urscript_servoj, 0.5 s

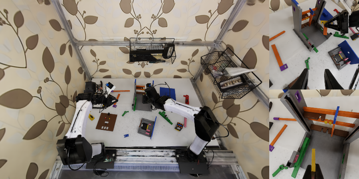R joints 43 102 74 -15 13 29, 389 0 157, 67 32 -67, 22 -95 -23, 4. L joints 5 74 69 -56 45 34, 302 213 250, 41 -68 -61, -72 -65 25, 29. Camera -127 70 889, 63 1 -78, 1 -100 -1
servoj([0.7455, 1.7840, 1.2837, -0.2623, 0.2240, 0.5098]) # right
rq_move(243) # right
servoj([0.0832, 1.2916, 1.2012, -0.9708, 0.7924, 0.5892]) # left
rq_move(175) # left

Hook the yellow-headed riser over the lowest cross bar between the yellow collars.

servoj([0.8281, 2.0056, 1.2482, 0.1666, 0.6554, 0.4482]) # right
rq_move(255) # right
servoj([0.4232, 1.0925, 0.9655, -1.0521, 1.0344, 1.0823]) # left
rq_move(172) # left
